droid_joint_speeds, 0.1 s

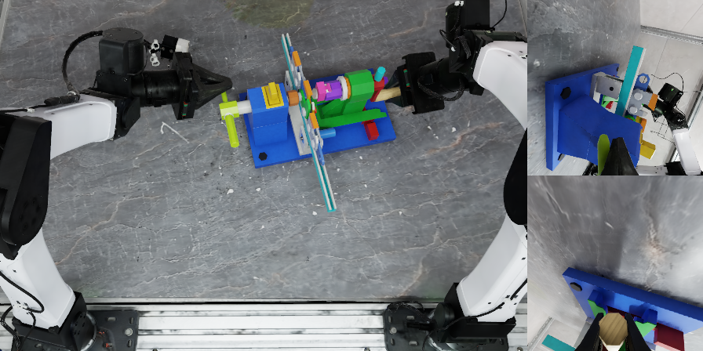R joints -1 115 79 -39 -25 76, 425 -247 50, 24 41 -88, -92 -20 -34, 20. L joints -14 113 58 18 54 -70, 414 65 104, 27 -91 -33, 29 -25 92, 0. Camera 3 6 815, 32 -1 -95, -1 -100 1

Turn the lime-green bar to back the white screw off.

[0.00, 0.00, 0.00, 0.00, 0.00, 0.00, 0.83, -0.01, 0.06, -0.07, 0.12, 0.00, 0.00, 1.00]
